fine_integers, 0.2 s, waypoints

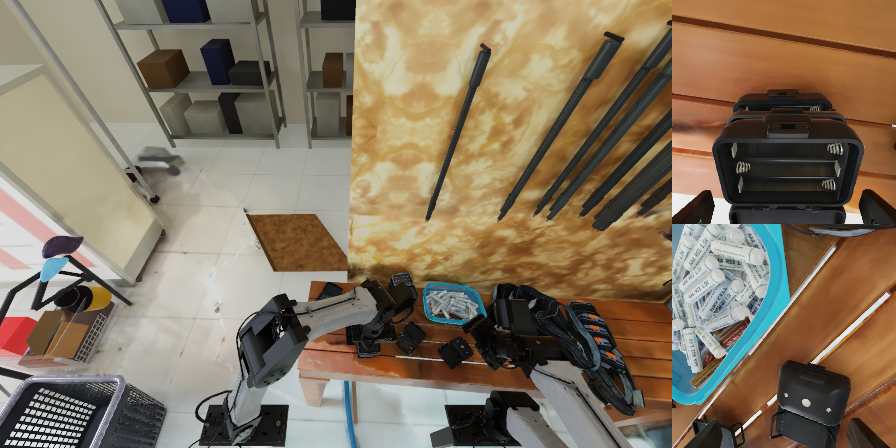R 187 -304 79, 42 7 -91, -75 -53 -39, 74. L 193 -12 64, 1 1 -100, 8 -100 -1, 86. Camera -79 67 854, 67 1 -74, 0 -100 -2
18722,-30353,7904,-24928,13476,-4996,7374,19308,-1242,6420,-31316,-1182,-214,8603

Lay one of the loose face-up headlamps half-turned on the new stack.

18711,-30352,7898,-24934,13480,-4982,7360,19317,-1259,7005,-31321,-1183,-219,8752
